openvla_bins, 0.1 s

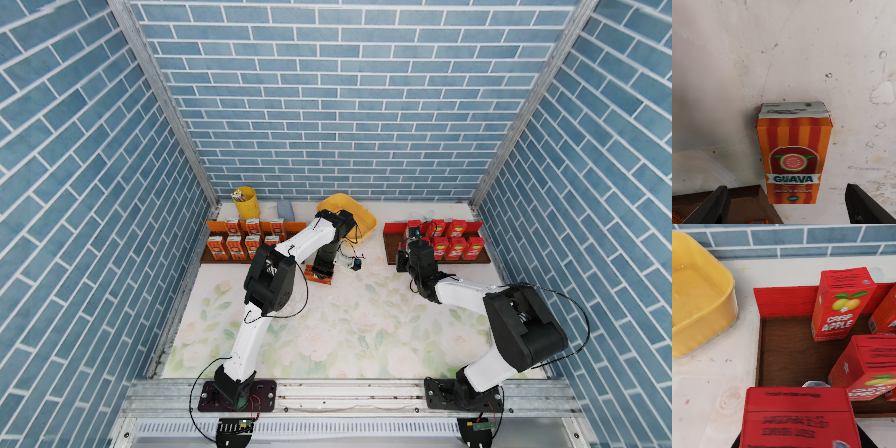R 243 97 944, -2 -30 95, 100 -1 2, 46. L -42 150 947, -16 61 78, -23 75 -63, 74. Camera 890, 1 -64 -77

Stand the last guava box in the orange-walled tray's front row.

128 128 128 128 128 128 115 128 128 128 128 128 128 207
